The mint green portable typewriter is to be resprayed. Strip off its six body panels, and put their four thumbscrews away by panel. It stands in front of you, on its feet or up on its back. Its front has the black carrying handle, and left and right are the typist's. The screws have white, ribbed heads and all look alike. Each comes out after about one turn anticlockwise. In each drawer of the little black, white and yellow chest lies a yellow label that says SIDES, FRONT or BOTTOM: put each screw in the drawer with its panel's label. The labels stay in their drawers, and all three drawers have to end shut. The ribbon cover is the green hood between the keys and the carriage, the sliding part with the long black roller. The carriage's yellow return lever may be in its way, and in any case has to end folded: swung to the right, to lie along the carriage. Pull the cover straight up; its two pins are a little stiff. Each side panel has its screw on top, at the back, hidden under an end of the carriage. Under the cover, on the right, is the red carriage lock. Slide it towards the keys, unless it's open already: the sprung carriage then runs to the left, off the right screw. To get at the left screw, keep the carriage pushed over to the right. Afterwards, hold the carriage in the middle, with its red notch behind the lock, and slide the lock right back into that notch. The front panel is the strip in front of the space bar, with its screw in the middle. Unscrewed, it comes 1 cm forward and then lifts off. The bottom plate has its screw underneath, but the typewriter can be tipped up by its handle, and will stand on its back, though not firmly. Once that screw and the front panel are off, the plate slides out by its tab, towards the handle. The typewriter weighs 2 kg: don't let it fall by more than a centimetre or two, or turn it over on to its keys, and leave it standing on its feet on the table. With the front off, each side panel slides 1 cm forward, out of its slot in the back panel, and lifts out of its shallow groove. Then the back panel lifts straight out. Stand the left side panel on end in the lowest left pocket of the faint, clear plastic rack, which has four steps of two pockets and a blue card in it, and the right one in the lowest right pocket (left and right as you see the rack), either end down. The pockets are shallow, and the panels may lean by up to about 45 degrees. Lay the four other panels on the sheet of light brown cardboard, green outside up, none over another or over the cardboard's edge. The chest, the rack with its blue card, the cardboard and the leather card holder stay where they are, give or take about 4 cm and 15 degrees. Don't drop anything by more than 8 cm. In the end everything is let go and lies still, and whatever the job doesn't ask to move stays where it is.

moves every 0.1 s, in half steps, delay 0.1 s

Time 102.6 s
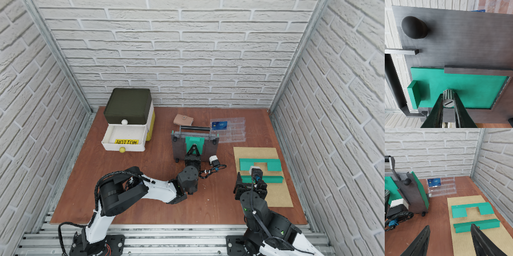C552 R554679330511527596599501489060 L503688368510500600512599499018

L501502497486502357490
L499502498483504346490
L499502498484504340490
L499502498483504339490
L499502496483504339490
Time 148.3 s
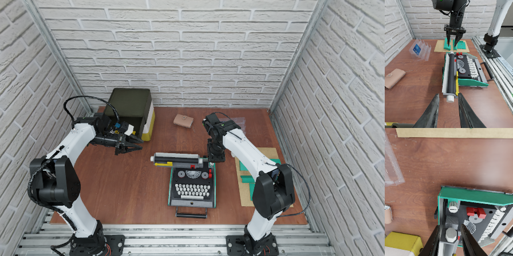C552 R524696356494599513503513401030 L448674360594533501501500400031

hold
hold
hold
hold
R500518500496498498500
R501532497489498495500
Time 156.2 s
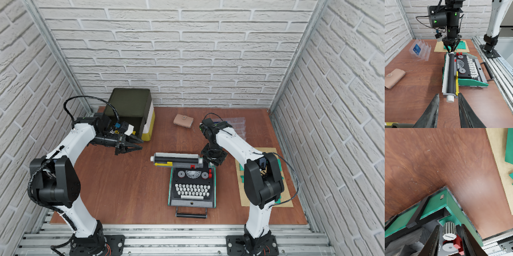C552 R525708356500600499577499436030 L448674360594533501501500400031

R499496503502580499500
R499496503502542499500
R499496503502524499500
R499496503502514499500
R499496503502508499500
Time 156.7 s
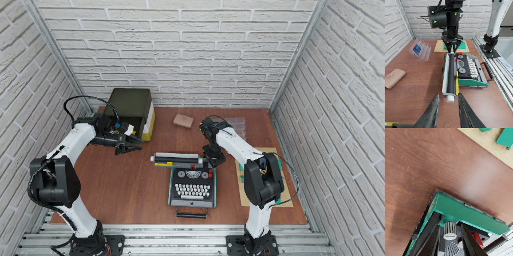C552 R525708356500600498545499411030 L448674360594533501501500400031

R499496503
R499496503
R501496504
R501496504
R502498503
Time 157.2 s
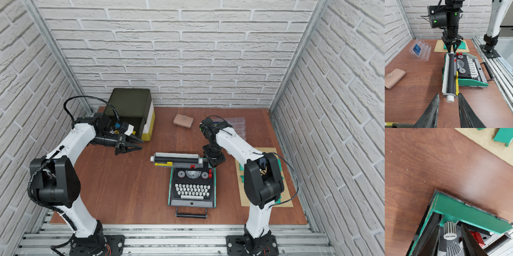C552 R525707356500600499541499409030 L448674360594533501501500400031

hold
hold
hold
R502500499502500499478
R502500499502500499478
R500500500500500500489
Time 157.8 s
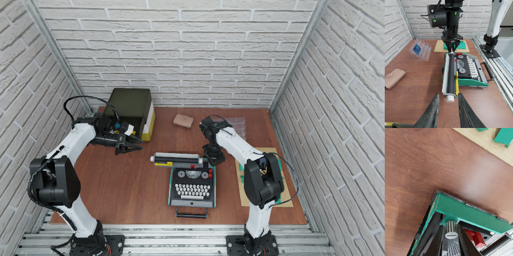C552 R525707356500600499541499409019 L448674360594533501501500400031

R502500499500500500492
R502500499500500500492
R500500500500500500492
R500500500500454500490
R500500500500410500490
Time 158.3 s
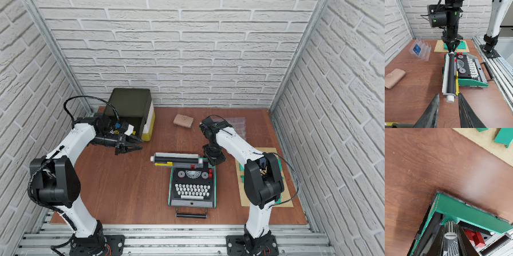C552 R525707356500600499543499410017 L448674360594533501501500400031

R500500500500372500490
R500500500500352500490
R502498499500342500490
R502498499500336500490
R502498499500334500490
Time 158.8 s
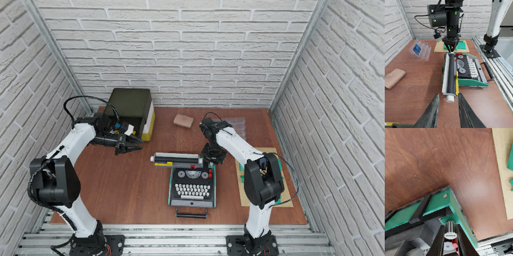C552 R524707356500600499592500461017 L448674360594533501501500400031

R502498499500332500490
R502498499500332500490
R502498499500332500490
R502498499500332500490
R502498499500332500490
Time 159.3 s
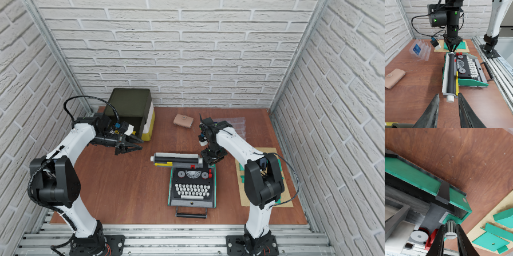C552 R524707356500600499583501555017 L448674360594533501501500400031

R502498499500332500490
R500498500500332500490
R500498500500332500490
R500498500500332500490
R500498500500332500490
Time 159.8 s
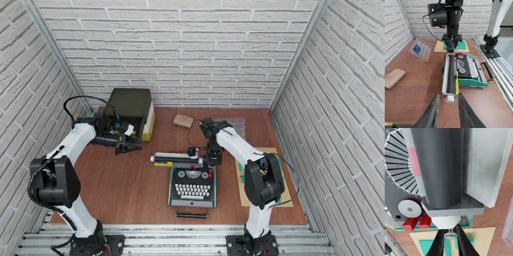C552 R524707356500600500500500600017 L448674360594533501501500400031

R500498500500332500490
R500500500500376500490
R500500500500422500490
R498478501507458503490
R498456501515478507490
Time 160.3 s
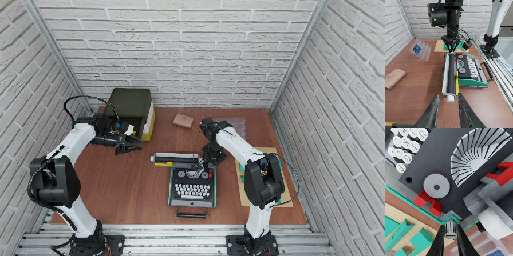C552 R524706355500600500431500573017 L448674360594533501501500400031

R498458501512488506490
R498464501512492506490
R496482501503494505490
R494494499501496504490
R492496498
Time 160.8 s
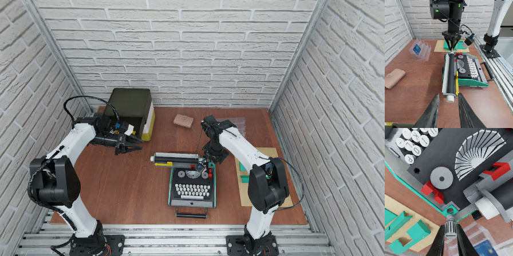C552 R525701356500600506427496568017 L448674360594533501501500400031

R492494498
R492496498
R492496498
R493496500
R494496499
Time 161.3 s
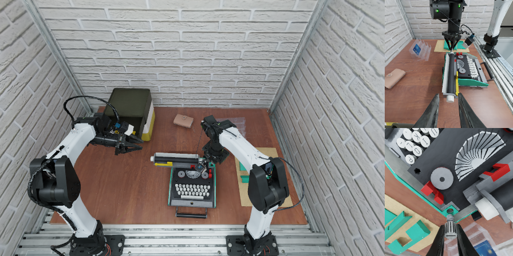C552 R525701356499600506426495567017 L448674360594533501501500400031

R496496501
R498496501
R498496501
R499496503
hold
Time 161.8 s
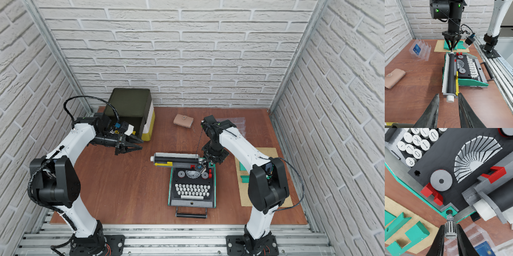C552 R524701356498600505426495567017 L448674360594533501501500400031

hold
hold
hold
R504462502516500509490 L527506501508500497500
R508422504533500519490 L554510501515500494500
R470400506528494541490 L575514499523502491500
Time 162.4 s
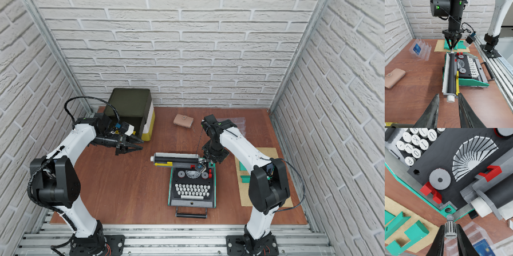C552 R524698356496599509426490567017 L449676360594533501501499400031

R430404505514486559490 L583504508531500488500
R389430509496478571490 L578504521535498488500
R369450508485472576490 L575508528534496486500
R358486506480470580490 L552498532529496490500
R350512509481470581490 L527486532524494493500
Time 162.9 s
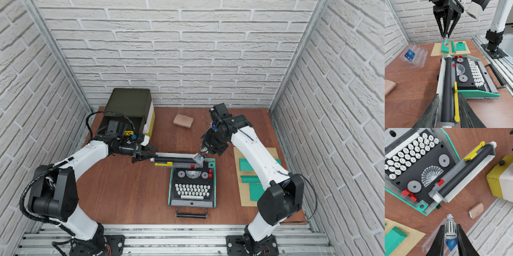C552 R511678357458589518431456558017 L465684356596529500498508400031

R344536511483470585490 L508474533521492495500
R342548510483470587490 L503482522516494499500
R379534508488478567490 L500488514512494499500
R422512510494486543490 L498490511510496500500
R459494511498494526490 L498492508508496502500
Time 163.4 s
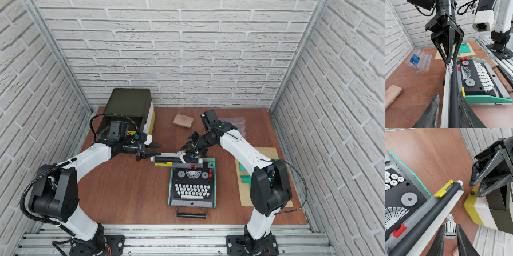C552 R488685359423564501446434553017 L467682359597526504500515401031

R476496504496498515490 L499492506506498501500
R484506501494498509490 L501494504
R487512499492500506490
R491516497492500503490
R493520497493500500490
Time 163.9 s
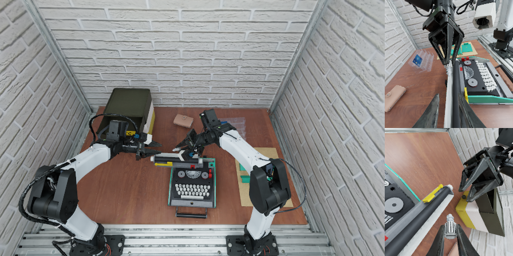C552 R485682360418557501452429551017 L467681360596526506501517402031

R498518497494500499490
R499512498
R502504499
hold
hold
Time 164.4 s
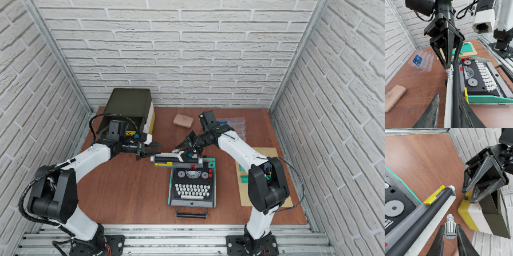C552 R484684360417556499452430553017 L467681360596526506501517402031

hold
hold
hold
hold
L516508499494500502500
L533516499488500504500
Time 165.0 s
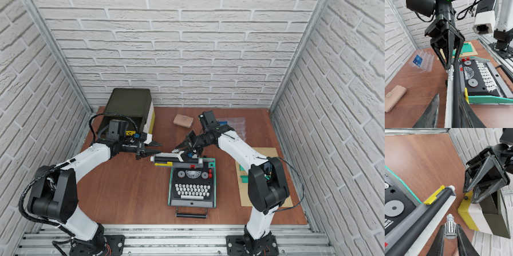C552 R484684360417556499452430553017 L467681360596526506501517402031

L549520500483500507500
L551524504483500507500
L538524510483498507500
L530524511485496506500
L525520512487496506500
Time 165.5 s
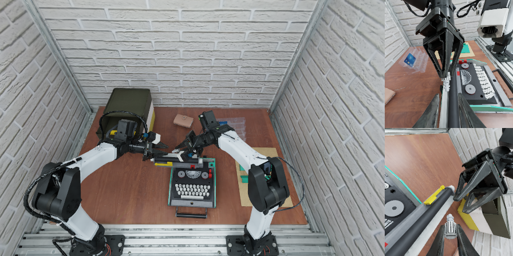C552 R484684360417556499452430553017 L474683359596529502499509400031

L526518509489498505500
L525516507491498504500
L522518507491498504500
L518518505491498504500
L519518506492498503500
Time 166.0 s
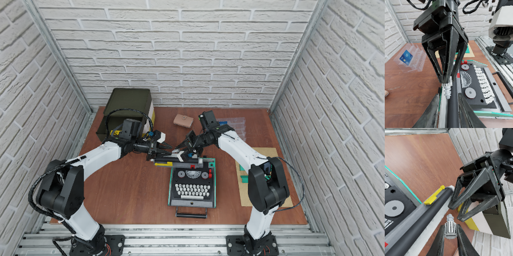C552 R484684360418557499452430553017 L478684360595532500500503400031

L519516506492498503500
L515516504494498502500
L512512506
L507510507
L506510505
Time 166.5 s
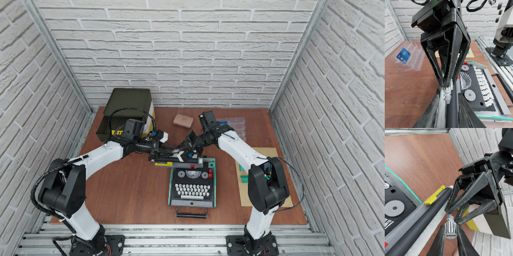C552 R484684359418557499452430553017 L480685360594533500500499400031

L506512505
L506510505
L506510505
L504508502
L501504502
